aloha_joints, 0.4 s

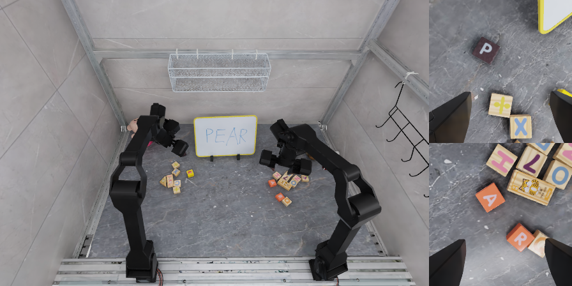R joints 19 103 90 -73 5 38, 332 -203 144, 8 -6 -99, -32 -95 3, 52. L joints -2 115 101 -56 14 30, 463 248 142, 33 -25 -91, -57 -82 2, 52. Camera -125 79 864, 64 -1 -76, -1 -100 1
[-0.036, 2.001, 1.758, -0.971, 0.240, 0.520, 0.61, 0.330, 1.805, 1.571, -1.280, 0.082, 0.662, 0.60]

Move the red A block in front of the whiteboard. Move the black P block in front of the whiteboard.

[-0.024, 2.098, 1.820, -0.968, 0.287, 0.638, 0.61, 0.325, 1.851, 1.550, -1.244, 0.073, 0.865, 0.61]
